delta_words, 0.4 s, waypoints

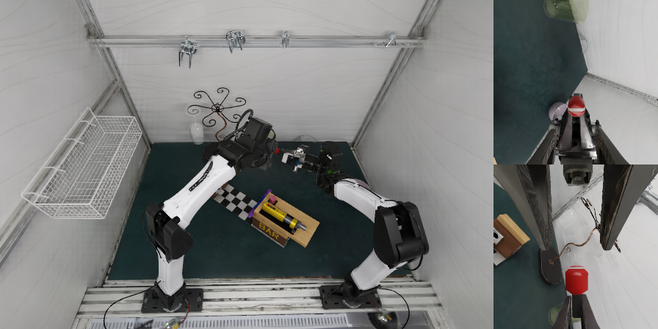R 139 606 575, -84 10 53, 26 -79 56, 9. L 94 564 537, 48 61 63, 27 -79 56, 37. Camera 887, 1 76 65, 100 -1 0

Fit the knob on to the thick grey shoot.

R right 1 near 1 cw 1 close 9 L right 7 down 7 away 10 tipaway 0 open 1
